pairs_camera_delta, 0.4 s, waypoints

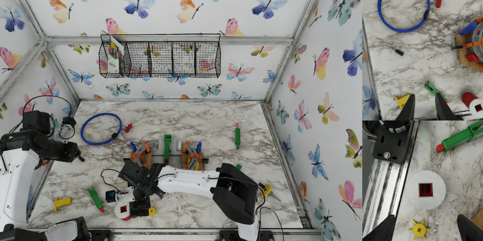R -183 314 755, -47 65 60, -22 -74 64, 87. L -395 119 739, 7 26 96, 99 13 -11, 29. Camera 883, 0 -63 -78

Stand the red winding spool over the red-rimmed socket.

R: position x=-10 y=-1 z=-7 rotation rx=+1.5 ry=+0.3 rz=+2.3 grip=+1 | L: position x=+0 y=-1 z=+0 rotation rx=-0.4 ry=-0.1 rz=+0.4 grip=+1
